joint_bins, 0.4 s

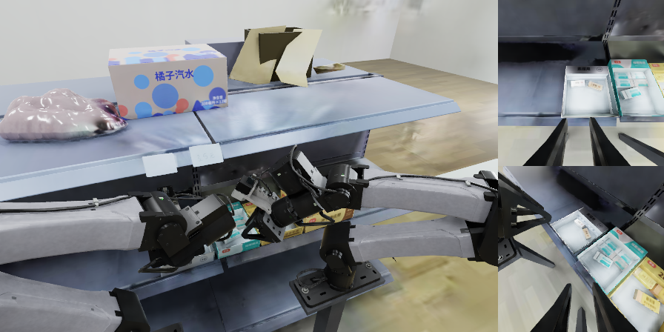R joints 47 26 21 -36 -3 -3, 136 -61 117, 47 59 -66, 79 -62 0, 31. L joints -77 52 31 -53 -46 -70, 160 105 116, 75 0 -66, 0 -100 -1, 32. Camera -312 118 583, 79 -32 -52, -37 -93 0

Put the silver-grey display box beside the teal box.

done
